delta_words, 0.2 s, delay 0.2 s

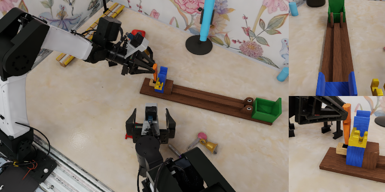R 16 632 355, 3 13 99, 100 -2 -3, 93. L 21 599 509, 93 25 -28, -29 2 -96, 23. Camera 714, -1 83 55, 100 1 0

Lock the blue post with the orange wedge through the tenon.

R right 0 L left 1 near 1 tipnear 1 ccw 1 tipleft 1 close 23
